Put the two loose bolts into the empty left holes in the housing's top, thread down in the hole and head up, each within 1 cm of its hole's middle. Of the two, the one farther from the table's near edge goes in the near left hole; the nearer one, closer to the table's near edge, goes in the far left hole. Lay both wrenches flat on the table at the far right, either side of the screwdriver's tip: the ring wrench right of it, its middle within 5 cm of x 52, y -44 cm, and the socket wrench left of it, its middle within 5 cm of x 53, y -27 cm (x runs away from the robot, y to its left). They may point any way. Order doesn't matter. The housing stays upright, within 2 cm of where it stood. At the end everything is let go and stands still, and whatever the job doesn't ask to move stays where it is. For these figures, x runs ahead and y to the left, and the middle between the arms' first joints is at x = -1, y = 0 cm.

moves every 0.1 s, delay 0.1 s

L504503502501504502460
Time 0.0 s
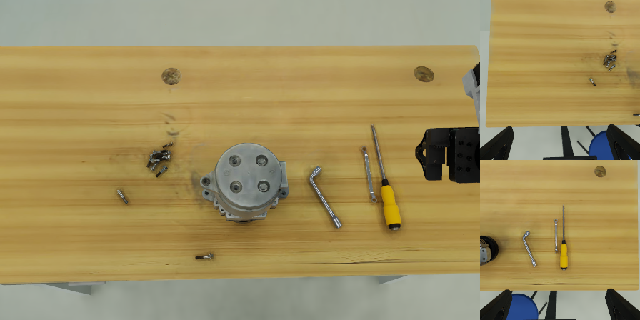C566 R574623305499588548600500503094 L399623298501588547600497503095

L508505505502507504460
L520515506501515507460
L530520506502521510473
L541531502501528512484
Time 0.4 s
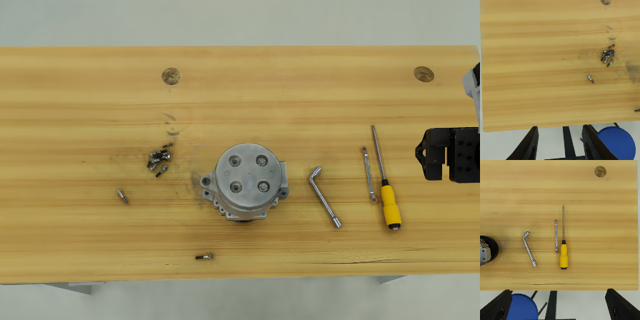C566 R574623305499588548600500503094 L403628298504589545600499494039

L546537500501532513500
L548541495502534514500
L547542491502535514500
L544543486503535514500
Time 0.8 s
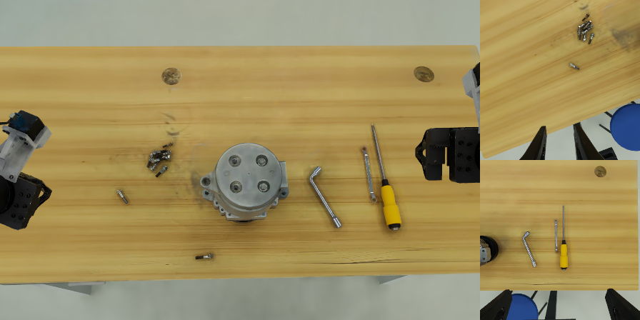C566 R574623305499588548600500503094 L421644295509593537591507459030

L542543483504535513500
L541543482505535512500
L542542483505534512500
L547539489506533511500
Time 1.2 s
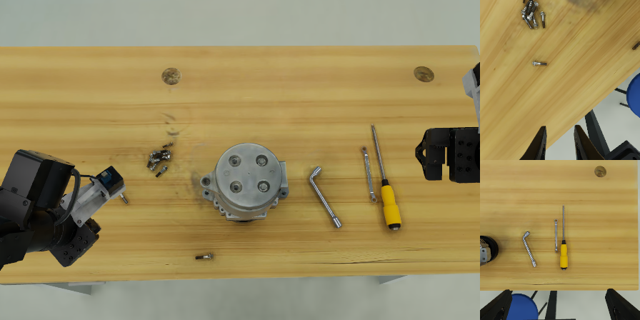C566 R574623305499588548600500503094 L436661285511595529566515426030

L552537495506532510500
L554536500505529509500
L554535502504526508500
L548530500504522507500
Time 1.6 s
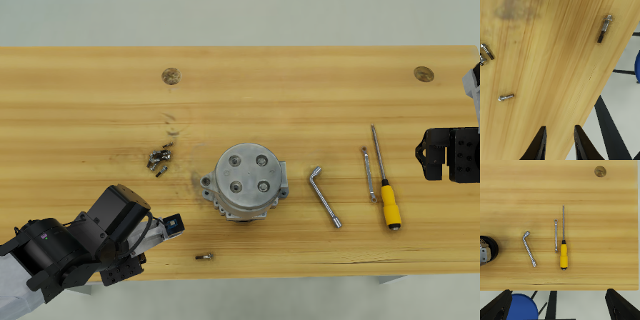C566 R574623305499588548600500503094 L452676280510596525533520408030

L542527497504520506500
L532519496503516505500
L525515496503512504500
L516509498502508503500
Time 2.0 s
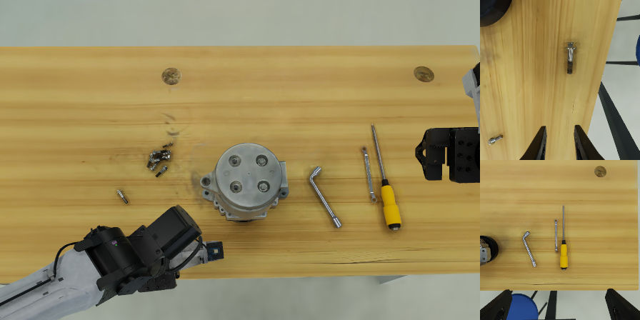C566 R574623305499588548600500503094 L464686277507597522511521403030

L512504499502506502500
L507500501502503501500
L505498502
L503497503
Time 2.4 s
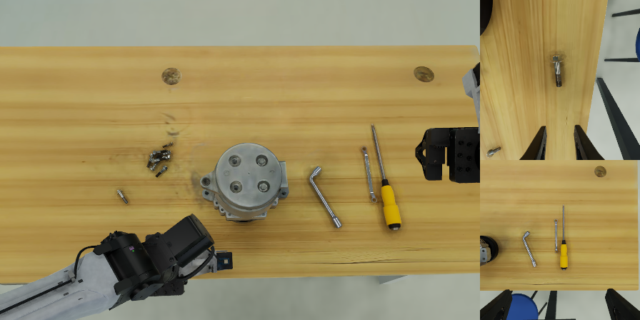C566 R574623305499588548600500503094 L467689276507597522506522403030

L502497503
L502497503
L502497503
L502497502
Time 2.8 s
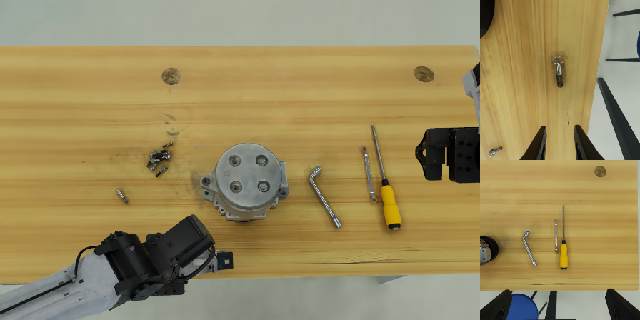C566 R574623305499588548600500503094 L467689276506597523506523403030

L501498501
hold
hold
hold
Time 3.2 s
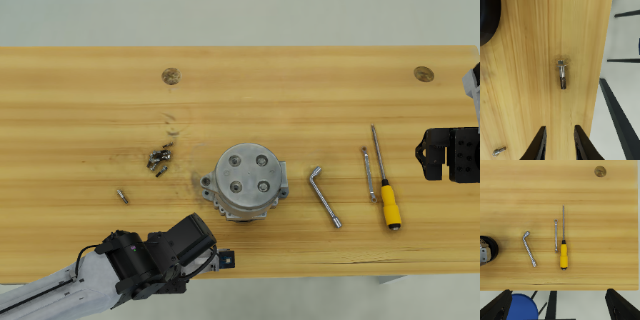C566 R574623305499588548600500503094 L468688277507597524505524403030

hold
hold
hold
hold
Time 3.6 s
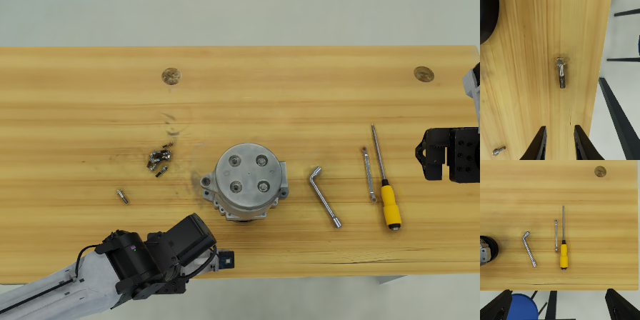C566 R574623305499588548600500503094 L468688277506597524505523403030

L498501499499497505500
L496502499499494510500
L505503500499492516500
L511504501499489520500
L521506503500489518500
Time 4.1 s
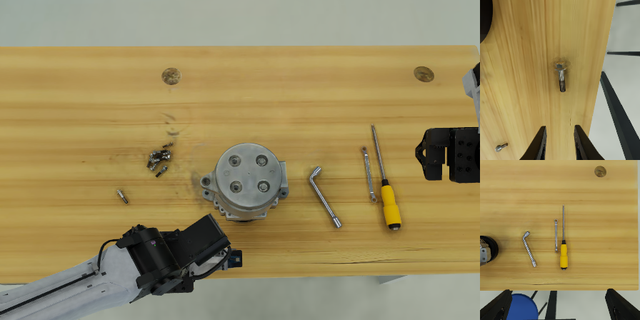C566 R574623305499588548600500503094 L470688277496597522504522403030

L524508504500489516500
L517511503501491510500
L513514503501493506500
L502515500500495504500
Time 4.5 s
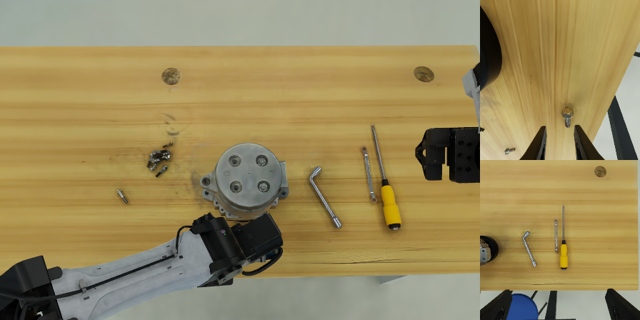C566 R574623305499588548600500503094 L482692280484596522507523403030

L499514500500496502500
L497511499500497502500
L497509499
L496508499
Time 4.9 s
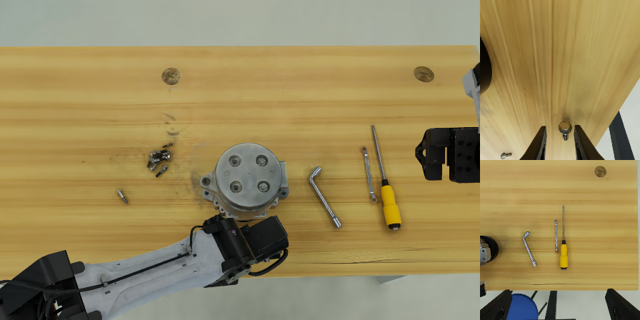C566 R574623305499588548600500503094 L483695280481596521508523403030

L495506499
L495505498
L494505498
L494505498
L494505498
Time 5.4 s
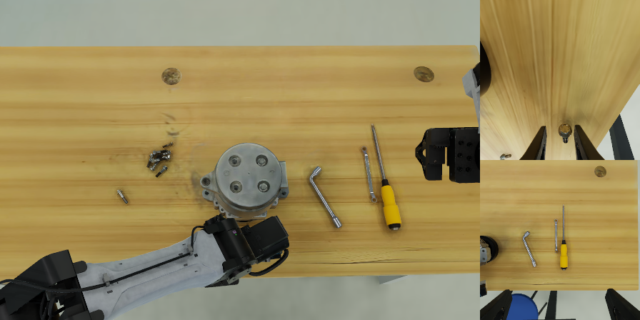C566 R574623305499588548600500503094 L484695280481596521509523403030

L494505498
L495505498
L497503499
L498502499
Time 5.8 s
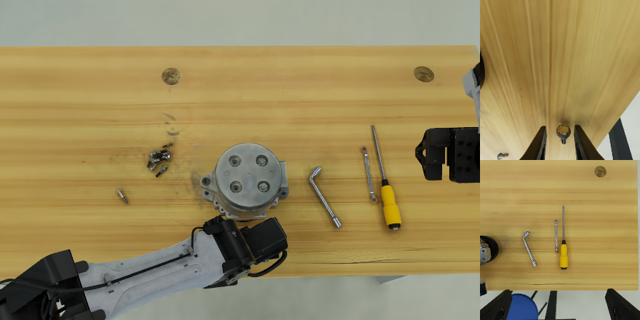C566 R574623305499588548600500503094 L482696280480596521510523403030

hold
hold
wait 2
L500500500500500500471
L500500500500500500471
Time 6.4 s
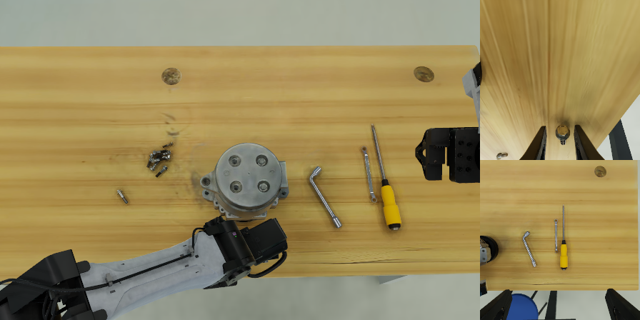C566 R574623305499588548600500503094 L482697280480596521510524403022

L500499500500500500487
L501499500500500500487
L501499500500500500487
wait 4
L498493500
L495487499499500501490
L497474499502499498490
L500460500505498494490
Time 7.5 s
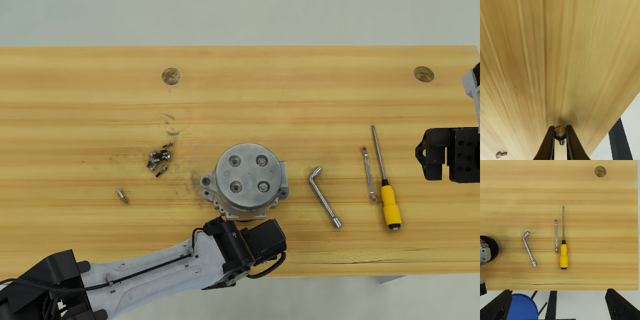C566 R574623305499588548600500503094 L481697279478595520510523403014

L510441500512496484490
L517427499517494475490
L520422492521492467490
L519425486522490462490
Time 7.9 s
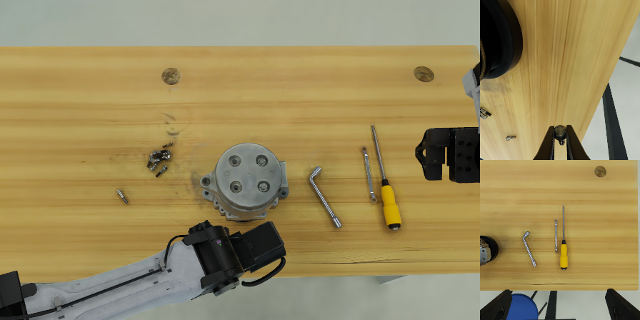C566 R574623305499588548600500503094 L484681278491595530516531406014

L515431481519489458490
L514432480517488455490
L511433480513488452490
L512432479509490449490
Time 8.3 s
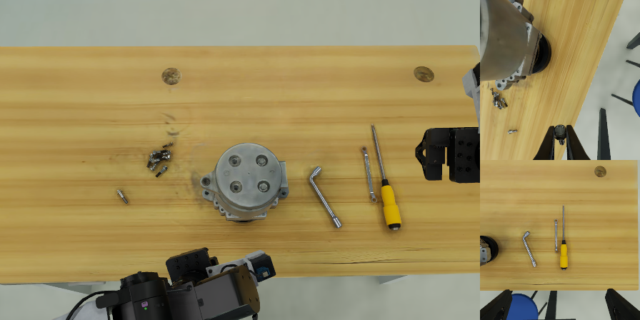C566 R574623305499588548600500503094 L487661269522585548535539415014

L516437491505493450490
L521440502503496451490
L525443526504499456490
L527445543506502460490
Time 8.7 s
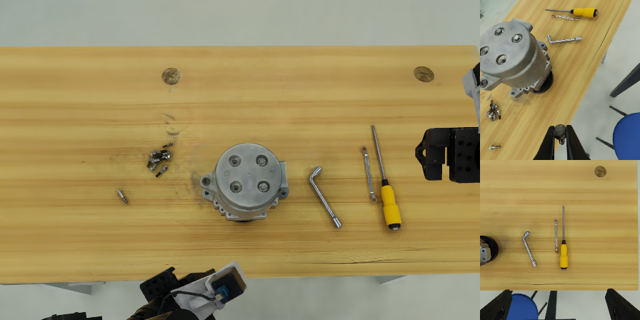C566 R574623305499588548600500503094 L489646265551566555554525419014

L520443559511502465490
L515441562516504468490
L508444558518503474490
L505449553519503479490
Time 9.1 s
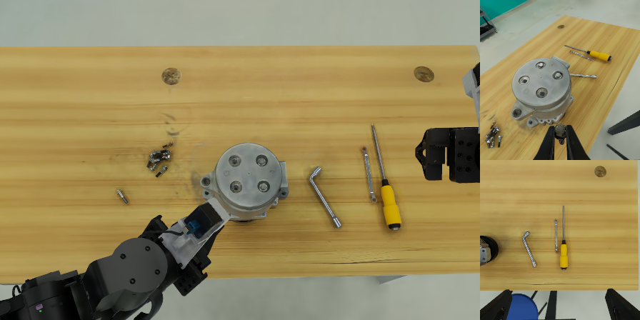C566 R574623305499588548600500503094 L490637285562547563565513426014

L508462543517503484490
L511473537514502488490
L517483528511503492490
L519489524509503494490
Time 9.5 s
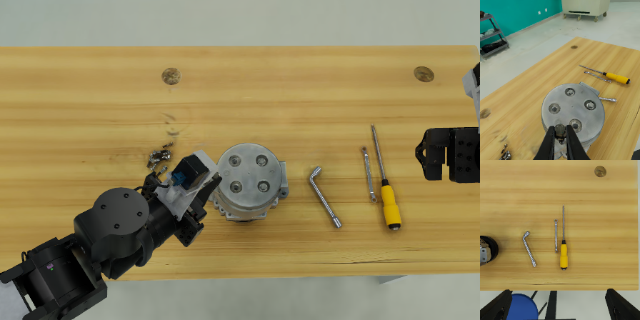C566 R574623305499588548600500503094 L489634300563536568569513429014

L516485517508503494490
L513479514508502494490
L509469510509502492490
L508465508510502492490
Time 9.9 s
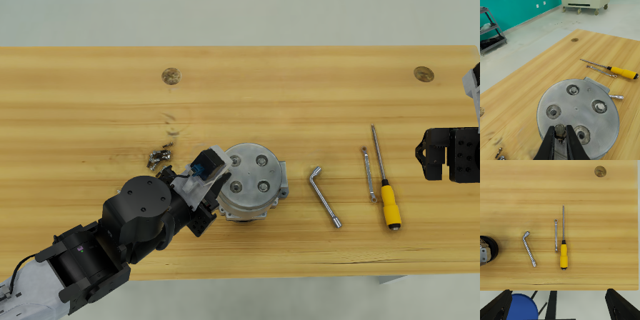C566 R574623305499588548600500503094 L492641305563539567568514428014

L506465506510502492490
L506466506509502492490
L506467506509502492490
L505467506509502492490
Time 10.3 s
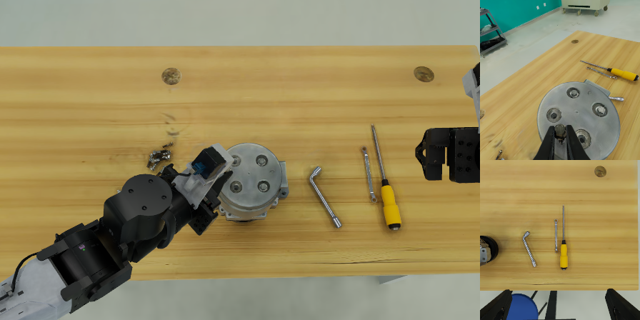C566 R574623305499588548600500503094 L493640305563538568568514428014

L505471505508502493490
L503479502506501495490
L502487500504501497490
L500493499
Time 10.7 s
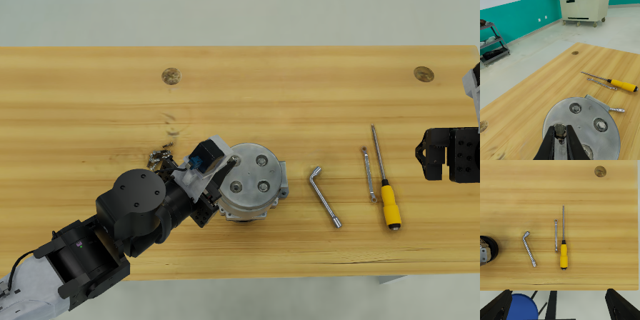C566 R574623305499588548600500503094 L494633307566531569568516428014

L500496499
L499498499
L499499499
hold
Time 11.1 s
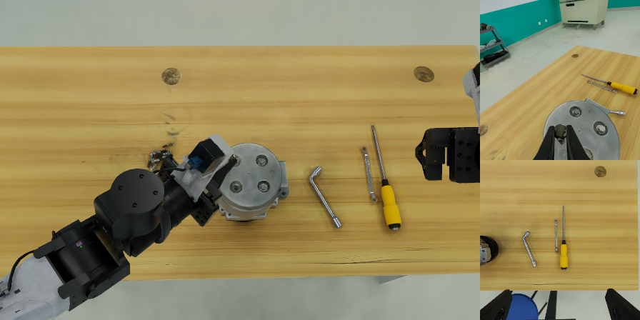C566 R574623305499588548600500503094 L495632307566529569568516428014

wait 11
L501502502
L502503504
L505508507
L507512511500500501490
L508516513500500502490
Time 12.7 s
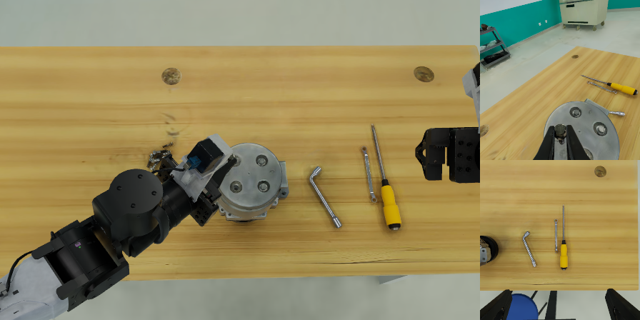C566 R574623305499588548600500503094 L495632307566529569568516428014

L507517513
L505512509500500501490
L503510507
L502508504
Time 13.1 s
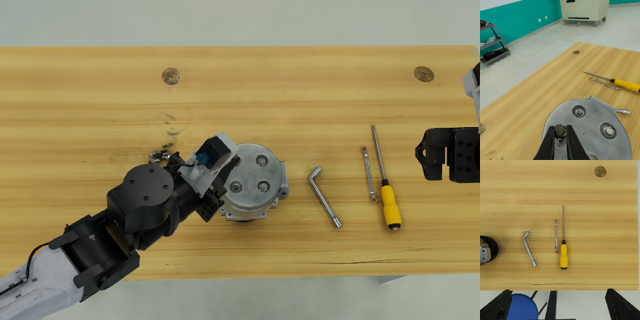C566 R574623305499588548600500503094 L496637310565531569568516429014

L502507504
L502509503
L502510503
L501510503
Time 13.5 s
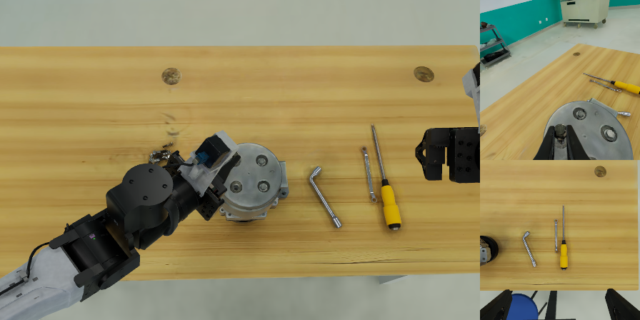C566 R574623305499588548600500503094 L496636310566530570568516429014

L501511503
L501509502
L500507501
L500505500
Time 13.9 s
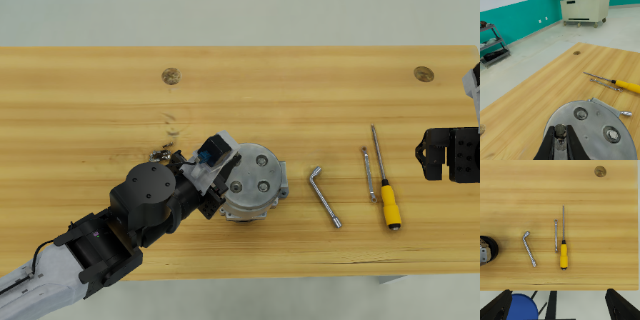C566 R574623305499588548600500503094 L496637311565530569568516429014

L499504499
L499503500
L500502500
hold
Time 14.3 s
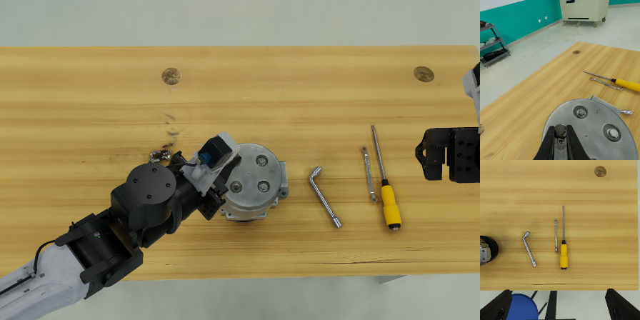C566 R574623305499588548600500503094 L496638311565530569568517428014

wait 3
L500500500
L500501500
L500502500
L500504500
L499506500
L499507501
L499507501
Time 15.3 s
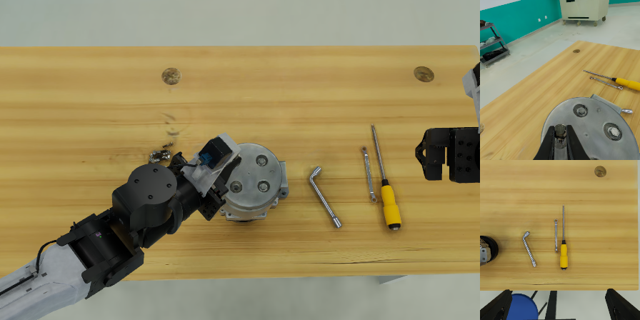C566 R574623305499588548600500503094 L496640311565531569568517428014

L500507502
L500506502
L500508502
L500506501
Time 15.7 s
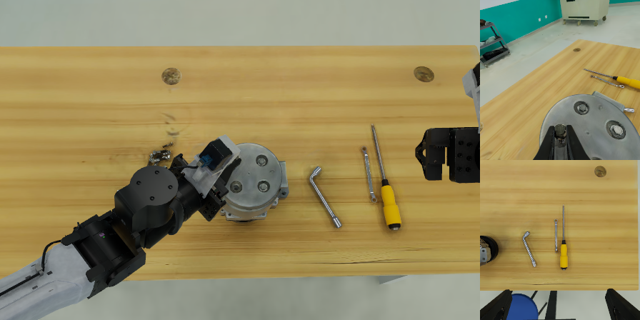C566 R574623305499588548600500503094 L496642311565531569568517429014

L500503501
hold
hold
hold
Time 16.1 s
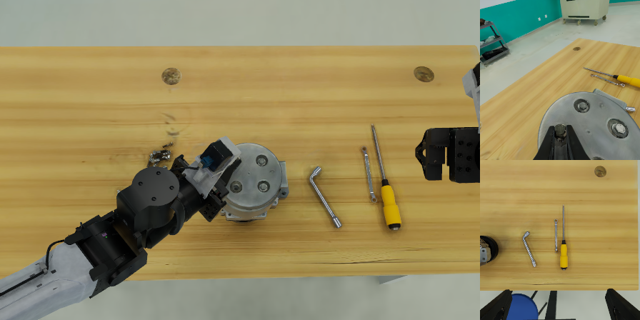C566 R574623305499588548600500503094 L496643311565531569568517428014

hold
hold
hold
hold
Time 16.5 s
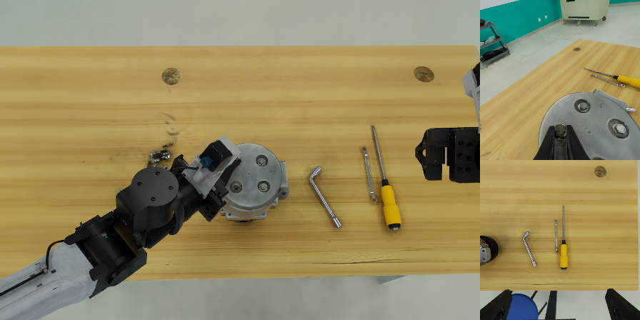C566 R574623305499588548600500503094 L496643311565531569568517428014

hold
R498503506502499499460 L500500500500500501514
R496506511504498499460 L500500500500500501511
R490519516504495499460 L500500500500500501509
R484527518505492498477
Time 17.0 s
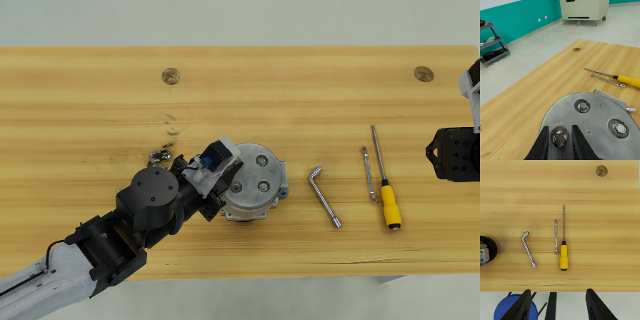C566 R573626307498588547600500504050 L496643311565531569568517428025

R476540516505490498487 L498499498499500502500
R473547516505489498500 L497497497498499502500
R471551515504488498500 L492490492497499503500
R471551516505488498500 L488480489497499502500
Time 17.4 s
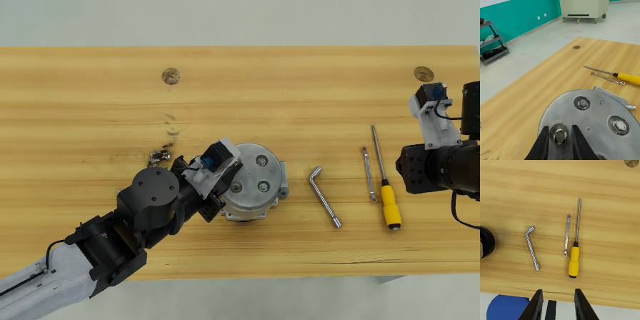C566 R565643308493590543599500516033 L496645311565533569567517428024

R471551517505488498500 L478470479496499503500
R470552518505488499500 L470464471495498503500
R471550518504488499500 L457472458490497506500
R472552516502489498500 L447484449485496509500
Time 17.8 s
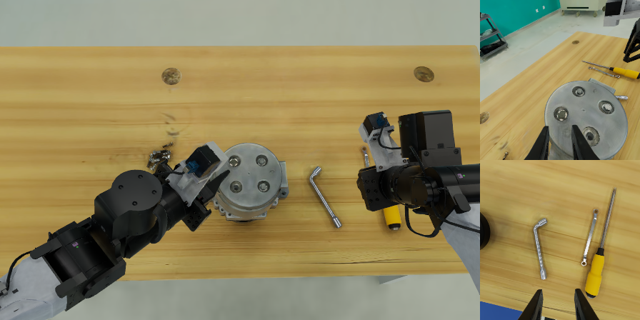C566 R555664308489592539596500529033 L489638305563538567567517428024

R475547510501490498500 L447492448483495510500
R478542505500491498500 L451495451482495511500
R484531502500493499500 L467492466487496506500
R488526499499494499500 L480487479492496502500
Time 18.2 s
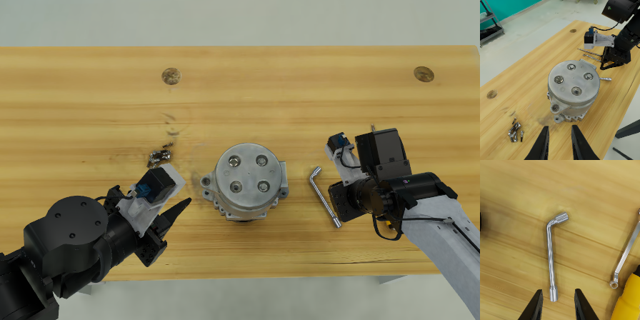C566 R547681308486593533592500539033 L476631290560548564567512427024

R492518497499495499500 L489492488496497501500
R495514495499496499500 L494493493497497500500
R497508497499497499500 L495493496499497499500
R498504499 L495491497500497498500
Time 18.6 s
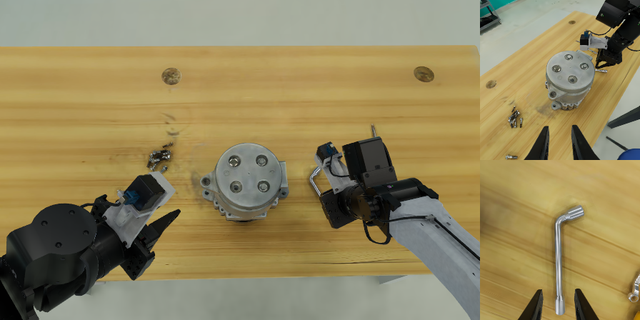C566 R545687306486594530591500542033 L473631286558553562568510427024

R499502500 L496489498
R499501500 L496489498
R499501500 L497490498
L498492499
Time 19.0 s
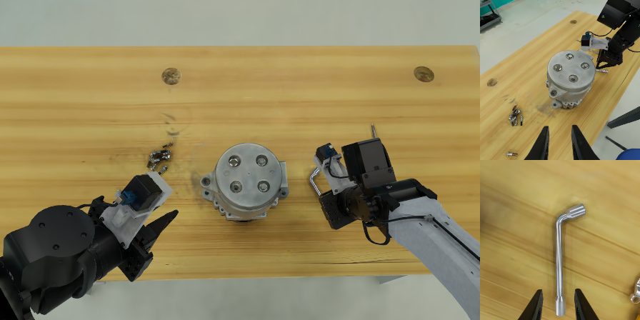C566 R545687306486594530590500543033 L473629286558553562569510428024

L499497500
hold
hold
hold
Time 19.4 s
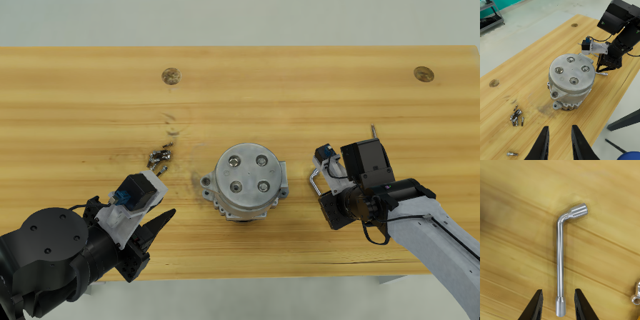C566 R545688306486594530590500544033 L472628286557552563570509429024

R498501505501500500500
R497503510502500500500
R496506514
R496507517504501501500
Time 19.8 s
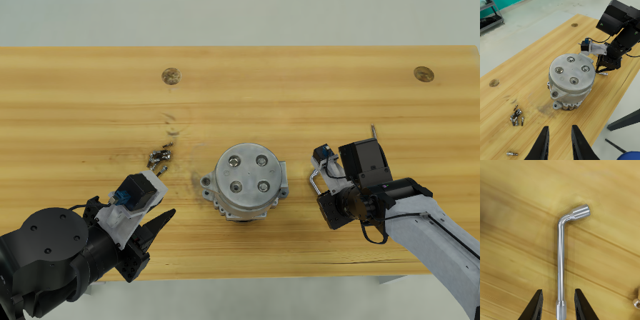C566 R544689307486595529590500545033 L472628286557552563570509429024

R496508517504501501500
R496509516504501501500
R498510510
R499510505501501500500
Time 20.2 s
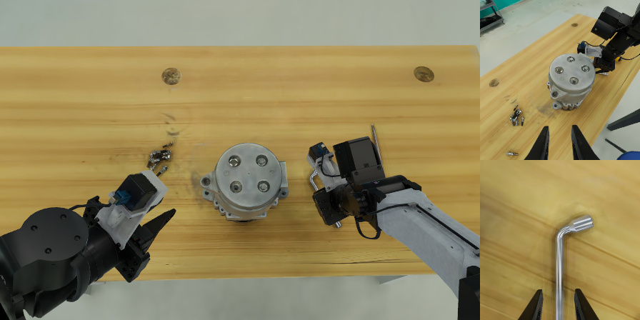C566 R543693310485594530589499545033 L472628286557552563570509429024

R500508500
R501508496498501500500
R502507495
R501505496
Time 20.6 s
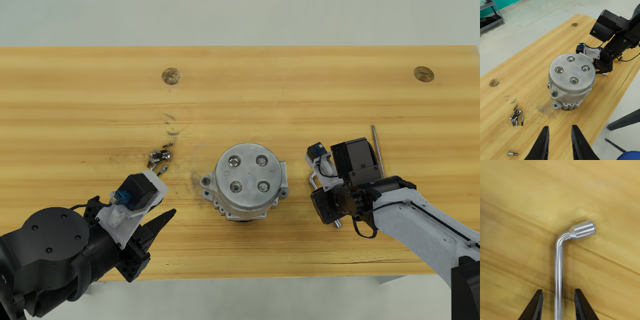C566 R543695311485594531589499545033 L472628286557552563570509429024

R501503497
R501503497
R501503497
R501503497
R501503497
R501502498
hold
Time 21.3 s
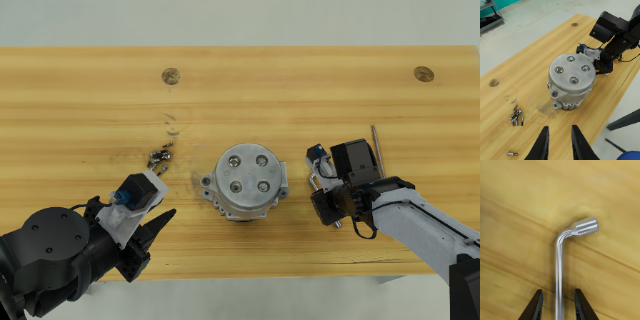C566 R543696310486594530589499545033 L472628286557552563570509429024

hold
hold
R500500499500501500467
R500500499500500500467
R500500500500500500489
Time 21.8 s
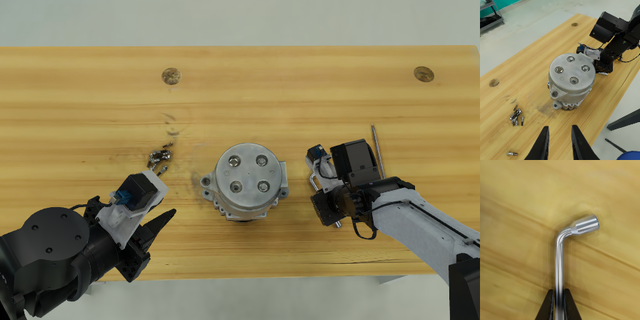C566 R543696310486594530590500544010 L472628286557552563570509429024

R500500500500500500493
R500500500500500500492
R500499500500500500492
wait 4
R501496496499500500492
R502493492497500499492
R502485493496500499492
R502476495496501499492
R503468513498504499492
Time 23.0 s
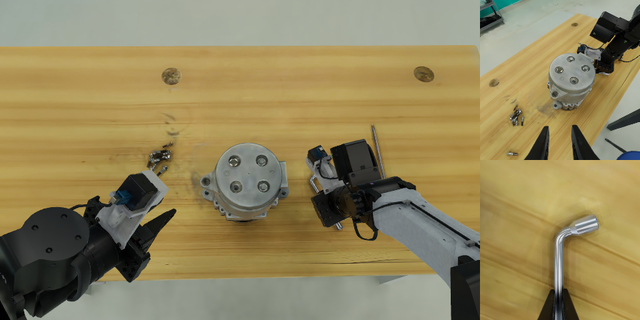C566 R543696309487595527590500544009 L472628286557552563570509429024

R502463531502506500492
R504468555504509500492
R509481566503512499492
R513495571499515499492
